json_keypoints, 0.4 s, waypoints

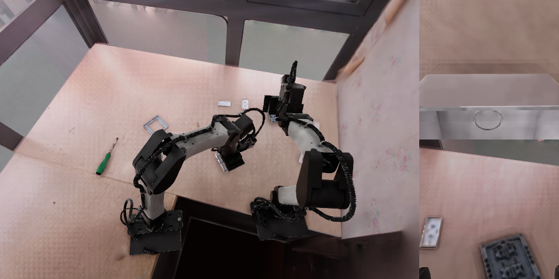R 395 -295 158, 81 -14 -57, -17 -99 0, 93. L 206 -70 56, 4 -9 -99, -94 -34 -1, 86. Camera -142 23 865, 48 -3 -88, -10 -99 -2
{"right": {"points": [297.4, -278.0, 226.1, 404.1, -239.1, 157.7, 385.2, -350.5, 158.1]}, "left": {"points": [200.6, -59.4, 175.0, 155.9, -88.5, 55.2, 255.1, -52.2, 55.9]}}

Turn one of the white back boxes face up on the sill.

{"right": {"points": [297.5, -278.0, 225.9, 404.1, -238.6, 157.2, 385.0, -351.0, 157.6]}, "left": {"points": [196.5, -55.4, 169.9, 170.8, -72.4, 49.5, 231.4, -50.2, 50.8]}}
